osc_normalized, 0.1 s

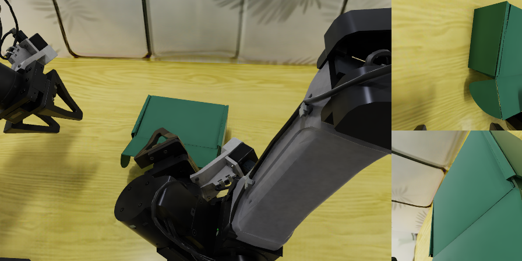R 194 28 71, 95 19 -25, -14 -43 -89, 90. L 226 206 110, 19 -57 -80, -1 -82 58, 52. Camera -148 -21 514, 67 3 -75, 5 -100 0

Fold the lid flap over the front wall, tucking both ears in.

[-0.001, -0.012, 0.002, 0.000, 0.000, 0.000, -0.95, 0.000, 0.000, 0.000, 0.000, 0.000, 0.000, -0.14]
